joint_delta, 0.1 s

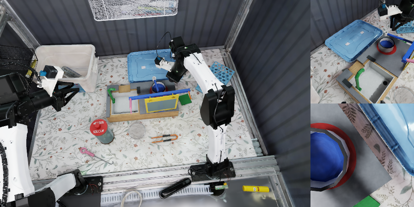R joints 15 120 114 -70 -8 -38, 443 -169 150, 20 20 -96, 80 -59 4, 16. L joints 11 69 82 -57 52 37, 301 227 358, 59 -69 -43, -76 -65 -1, 30. Camera -91 -49 923, 46 -3 -89, -10 -99 -2

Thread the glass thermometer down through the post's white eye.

R460524563420538370499 L500500500500500500501
